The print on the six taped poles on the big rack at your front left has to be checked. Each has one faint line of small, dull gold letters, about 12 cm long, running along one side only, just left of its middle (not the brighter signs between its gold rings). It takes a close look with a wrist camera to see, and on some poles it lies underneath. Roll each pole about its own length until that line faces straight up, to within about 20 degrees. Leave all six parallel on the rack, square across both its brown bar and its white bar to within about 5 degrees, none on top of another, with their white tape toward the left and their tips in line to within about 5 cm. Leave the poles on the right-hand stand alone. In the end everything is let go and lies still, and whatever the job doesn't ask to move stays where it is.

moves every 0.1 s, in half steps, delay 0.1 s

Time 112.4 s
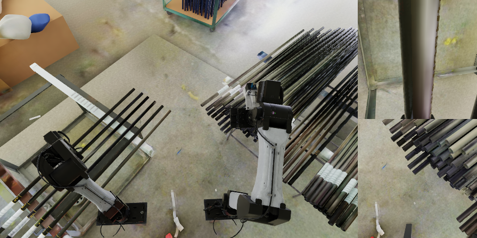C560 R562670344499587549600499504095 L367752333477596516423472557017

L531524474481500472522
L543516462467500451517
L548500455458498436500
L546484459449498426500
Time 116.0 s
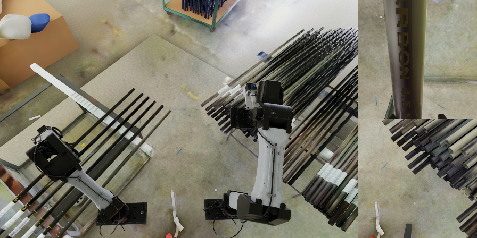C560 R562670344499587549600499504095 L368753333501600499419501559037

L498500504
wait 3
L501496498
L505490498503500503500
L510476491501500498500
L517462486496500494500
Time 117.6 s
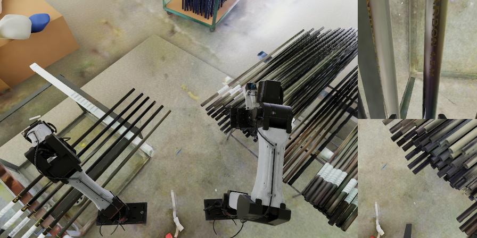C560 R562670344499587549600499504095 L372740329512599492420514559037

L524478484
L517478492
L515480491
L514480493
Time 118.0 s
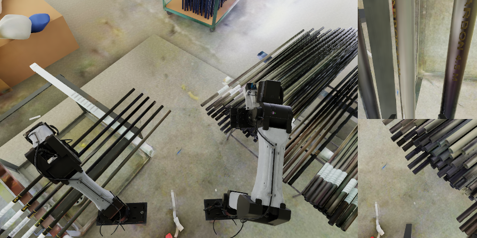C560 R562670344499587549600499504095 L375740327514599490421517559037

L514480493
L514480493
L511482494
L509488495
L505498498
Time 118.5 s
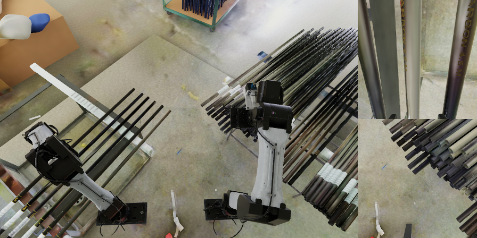C560 R562670344499587549600499504095 L376738327514599491421516559037

L505502498
hold
hold
hold
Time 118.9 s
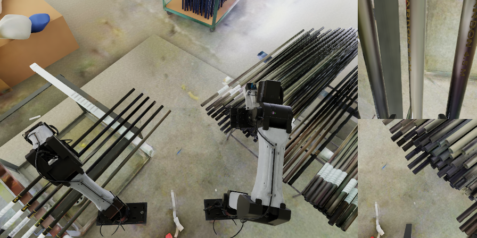C560 R562670344499587549600499504095 L377738326514599490421517559037

hold
L479498519514500519500
L459496539528500536500
L451498549548498562500
L443498556561498581500
L455514544562498583500
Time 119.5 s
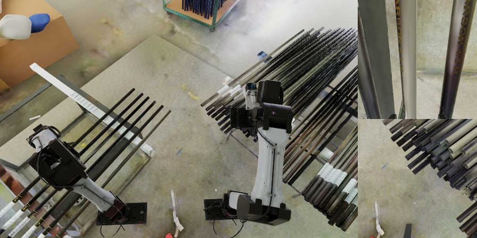C560 R562670344499587549600499504095 L377739327502600502420500560037

L451522542560498582500
L457542534542498559500
L465550526527498540500
L462532527515498526500
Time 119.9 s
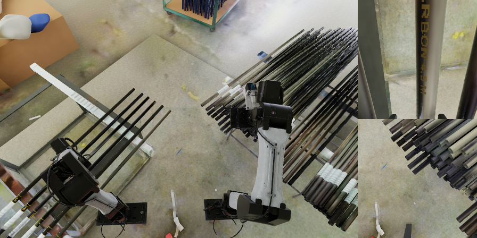C560 R562670344499587549600499504095 L381748324477595520424470557037

L470524520506498516500
L480516511501498507473
L490514502497498503473
L506510487487498490484
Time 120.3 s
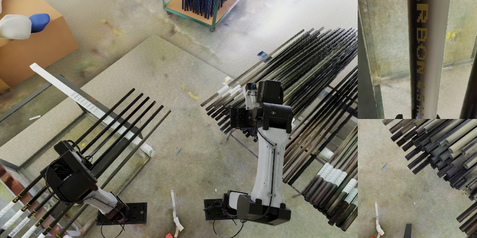C560 R562670344499587549600499504095 L379751325473593524425464555022

L519508471475498476493
L530502461460498457493
L539496456451500442493
L537492459445500431490
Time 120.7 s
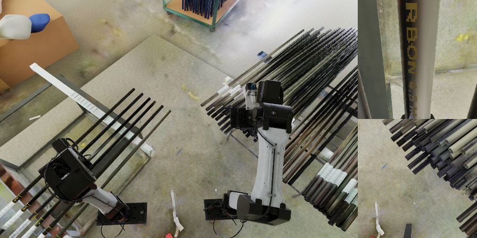C560 R562670344499587549600499504095 L381750324484598514421479558017

L537490459442500423490
L527498468446500429490
L521504476453502436490
L515512480465502455490
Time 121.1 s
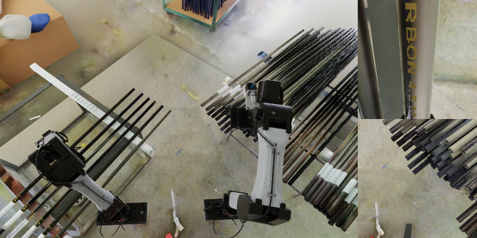C560 R562670344499587549600499504095 L381749324514599490420517557017

L507516488477502468490
L499522491487500484490
L492528499495500496490
L487520501501500503519
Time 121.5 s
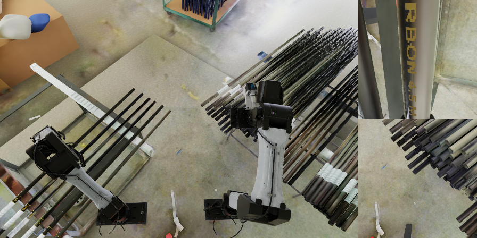C560 R562670344499587549600499504095 L381751324527595482424532556017

L481512505503500508519
L481500505505500513515
L481486505507500514500
L485456500506500516500
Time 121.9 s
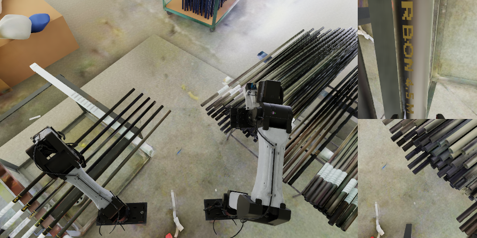C560 R562670344499587549600499504095 L380751325526595484423530557034

L487430499508500517500
L493428495506500516500
L505436489503500512500
L526466474502500512500
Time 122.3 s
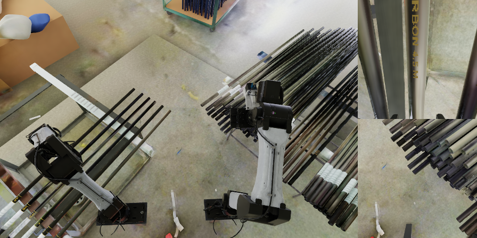C560 R562670344499587549600499504095 L379741326518598491421520558034

L544486462502500510500
L543498460499500508500
L528500475499500508500
L503502493501500509500
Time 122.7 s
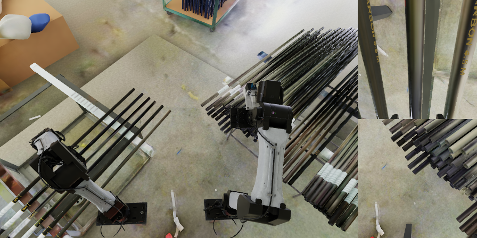C560 R562670344499587549600499504095 L387737319517598491421520558034

L494504499499500506500
L488504503499500506500
L485502504501500507500
L485502504501500507500
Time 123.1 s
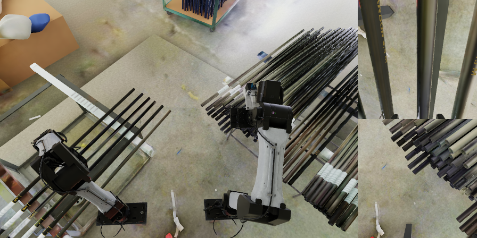C560 R562670344499587549600499504095 L389738318517598490421520558034

L485502504501500507500
L488502503499500506500
L490502502
L495500502
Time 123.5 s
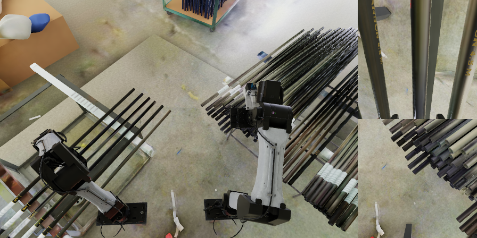C560 R562670344499587549600499504095 L388738318515598491421518558034

hold
hold
hold
hold
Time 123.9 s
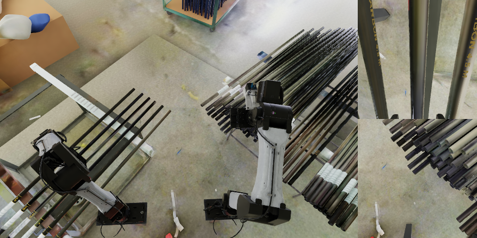C560 R562670344499587549600499504095 L387738318514599491420517558034

L498520504499502497500
L498540504498502495500
L499562502494500489500
L503578497488500482500
L510578491486500481500
L514568488490500483500
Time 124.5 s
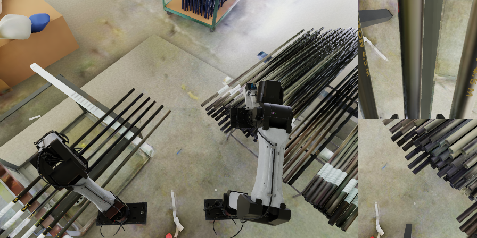C560 R562670344499587549600499504095 L387746318519597486421523557034

L513546490496500489500
L513532490497500492500
L515522491499500493476
L512520492499500493476
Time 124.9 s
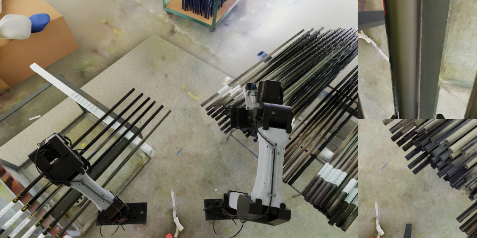C560 R562670344499587549600499504095 L388751317522596484422527556029

L498510504508500506485
L487498516516500518493
L471492533533502540493
L454486548549500558493
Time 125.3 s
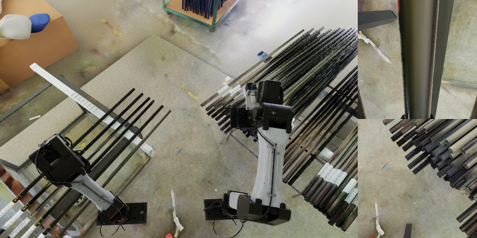C560 R562670344499587549600499504095 L388751317518597486421523557017

L450476550560502573490
L446468551565500582490
L457474540559498575490
L464480534552498566490
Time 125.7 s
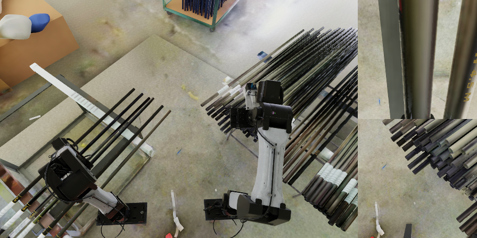C560 R562670344499587549600499504095 L386749320487599511420483558017

L475490524539498547490
L482498516525500533490
L490508509513500516490
L503520499503502503490
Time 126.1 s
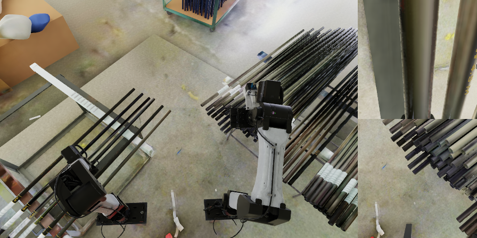C560 R562670344499587549600499504095 L387750319468592524426460554017

L521524481489502485517
L537530464477502468517
L551524452462502447514
L558514451451502431500
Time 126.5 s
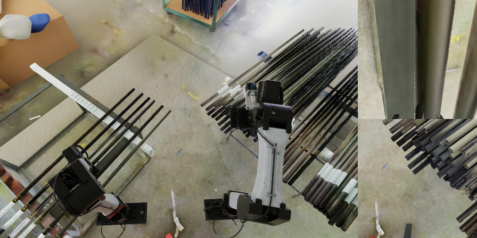C560 R562670344499587549600499504095 L388752318472594520424466556032

L561506448441502418500
L566498448438502410500
L556496456442500417500
L546492463450500424500
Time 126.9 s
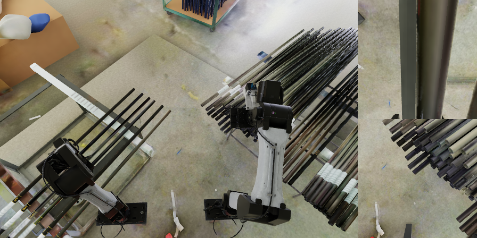C560 R562670344499587549600499504095 L389752317502600496419504559032

L533498473465500444500
L523502482478498460500
L509496495498498488477
L492492509514498508477
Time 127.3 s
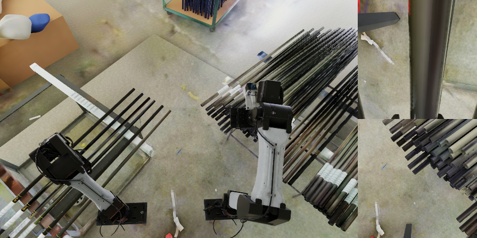C560 R562670344499587549600499504095 L389752317522596481422529556028

L476488527532500533486
L463482541547500553493
L456476547558500568493
L448472550564498580493
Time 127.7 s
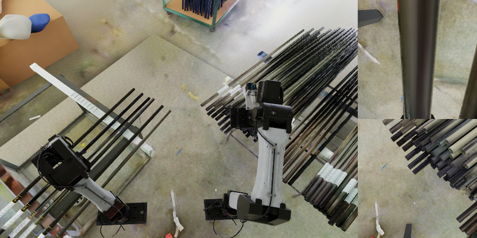C560 R562670344499587549600499504095 L387751319508600495419510558018

L459478541558500573490
L464482534552500566490
L472492525536500548490
L482500516525500533490
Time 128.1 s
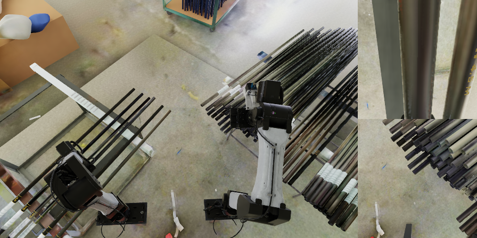C560 R562670344499587549600499504095 L387749319478596518423472557018

L490510509511500515490
L501520498503500503490
L519522482488500486519
L535528463478500471519
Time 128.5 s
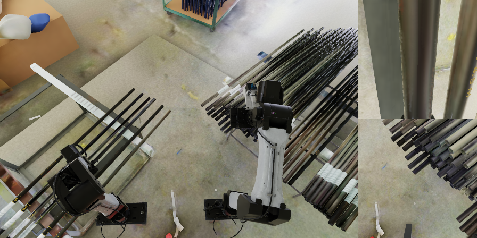C560 R562670344499587549600499504095 L387751319471593522425464555019

L548522453462500451515
L553510453455500437500
L555502454448500423500
L555494452442500417500
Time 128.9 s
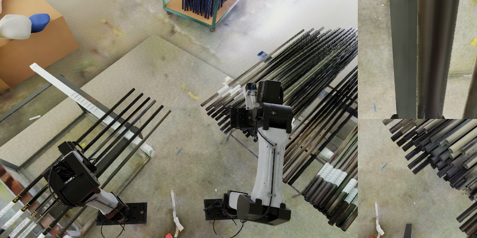C560 R562670344499587549600499504095 L389752317488599507420486558034

L550494460447500421500
L542494468455500428500
L533498475468500447500
L523502482479500463500
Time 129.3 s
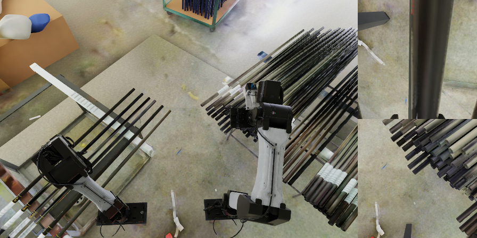C560 R562670344499587549600499504095 L389752317517597485421523557034

L509498495498500488476
L491494511514500508476
L476488527532500533485
L460484542547500553493
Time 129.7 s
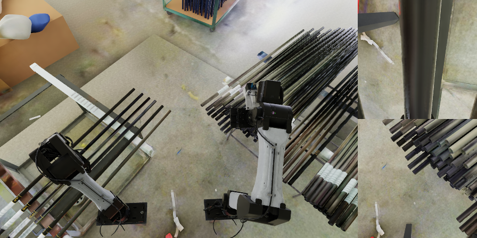C560 R562670344499587549600499504095 L388752318520597483422526557018

L454476548558500568493
L446472551564498580493
L459480541558498573490
L464484533552498566490
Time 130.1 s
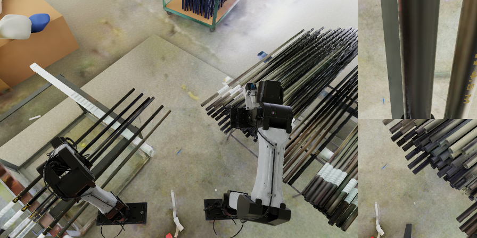C560 R562670344499587549600499504095 L386749320491599508420488559017

L473492523539500547490
L482498516525500533490
L492508509513500516490
L504520500501502503490
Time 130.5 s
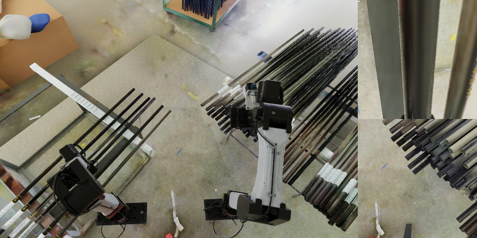C560 R562670344499587549600499504095 L387750319472594522424465555017

L522524479487502484519
L541526461475502467519
L543518460464500452515
L543504466458500441500
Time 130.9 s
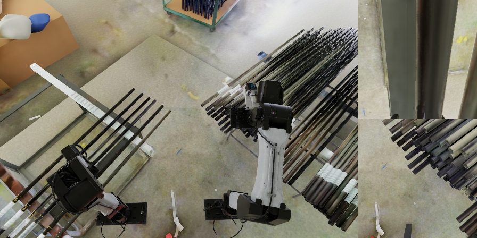C560 R562670344499587549600499504095 L389752317477596516423472557034

L522502483468500452500
L509504493481500468500
L513508490492502479500
L516510487494502484500
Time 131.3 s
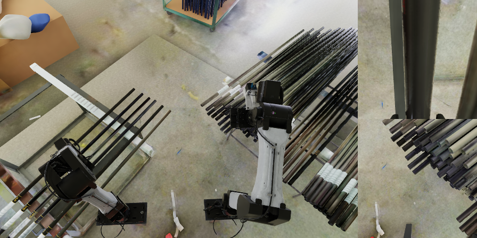C560 R562670344499587549600499504095 L388751318493600504419492559034

L515510489497502488500
L512510492498502490500
L509510495499502491500
L509510495499502491500
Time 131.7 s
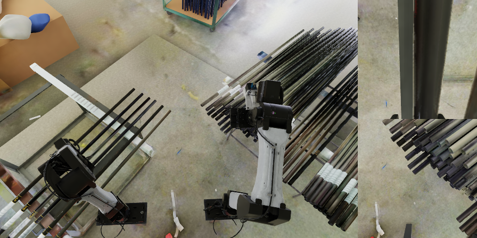C560 R562670344499587549600499504095 L389751317495600502419495559034

L506508496499502493500
L503504499
hold
hold
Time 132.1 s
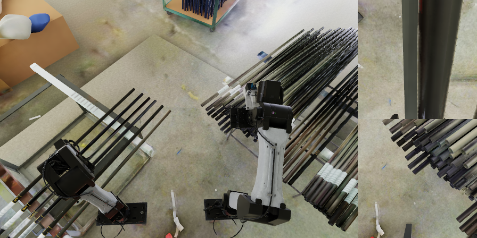C560 R562670344499587549600499504095 L390752317498600501420498560034

hold
hold
L502502496497498497500
L500504496494498493500
L508502486488498486500
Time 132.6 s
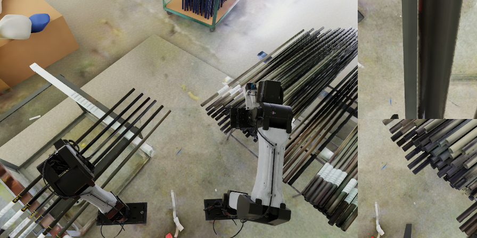C560 R562670344499587549600499504095 L390752317499600501420499560034

L518500479484500480500
L519494480476500470500
L518492484471502461500
L508496492477500468500
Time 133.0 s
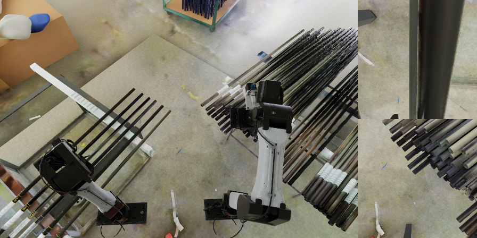C560 R562670344499587549600499504095 L389753316509599494420511559034

L501500498485500478500
L492490508501500503476
L477484523517500522476
L466476533535500545485
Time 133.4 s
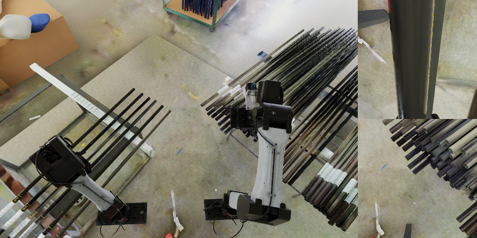C560 R562670344499587549600499504095 L388753318517598488421520558021

L453466549550500567493
L450458550561498581493
L447454553566496589493
L459462541560496582490
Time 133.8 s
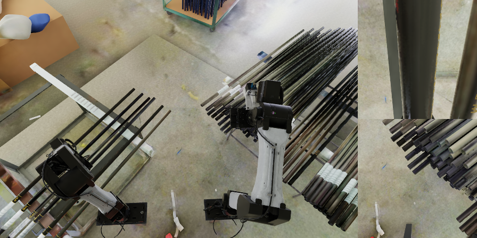C560 R562670344499587549600499504095 L387750319493599509420489559017

L464464534555496576490
L471474527541496557490
L478480521530496541490
L483492514516496524490
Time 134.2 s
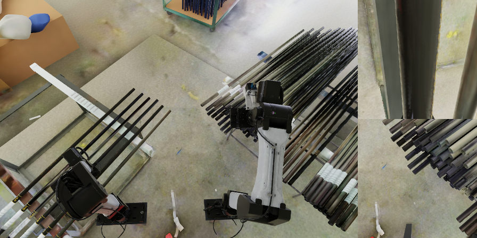C560 R562670344499587549600499504095 L389751318469591526427459555017

L494506504506498511490
L513514484491498492515
L531522463476498475515
L546514454460498450513
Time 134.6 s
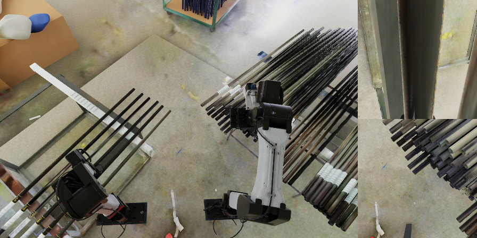C560 R562670344499587549600499504095 L389753317467591525427458555024

L555504452448498432500
L555492454437498419500
L556482455434500411500
L544480464440500418500
